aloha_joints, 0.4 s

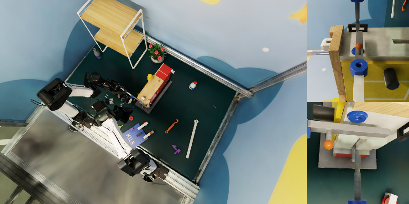R joints 71 111 98 -79 39 70, 219 2 166, 60 -24 -77, -6 -96 26, 13. L joints -8 98 28 68 68 93, 301 99 157, 21 -98 -1, 0 1 -100, 10. Camera 183 -180 1007, 18 11 -98, 53 -84 1
[-0.146, 1.706, 0.484, 1.191, 1.189, 1.619, 0.11, 1.246, 1.929, 1.715, -1.385, 0.687, 1.224, 0.14]

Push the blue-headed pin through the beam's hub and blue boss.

[-0.171, 1.727, 0.491, 1.228, 1.164, 1.595, 0.00, 1.246, 1.929, 1.715, -1.387, 0.688, 1.224, 0.00]
